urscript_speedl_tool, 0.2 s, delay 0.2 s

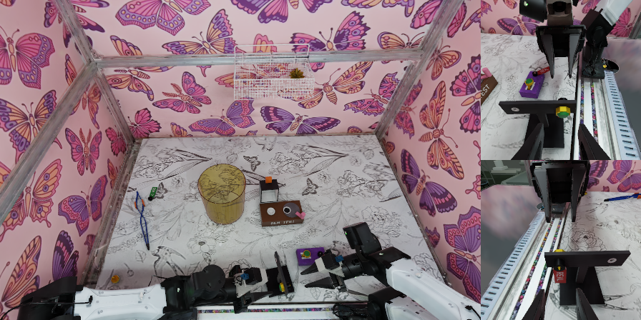R 172 771 205, -93 32 -18, -18 1 98, 29. L 55 752 183, 93 33 17, 18 1 -98, 35. Camera 887, -1 77 64, 100 2 0

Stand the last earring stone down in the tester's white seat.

speedl(in_tool([0.002, -0.001, 0.002, 0.00, 0.00, 0.00]), a=5) # right
rq_move(174) # right
speedl(in_tool([0.002, -0.001, -0.002, -0.01, 0.02, -0.02]), a=5) # left
rq_move(157) # left
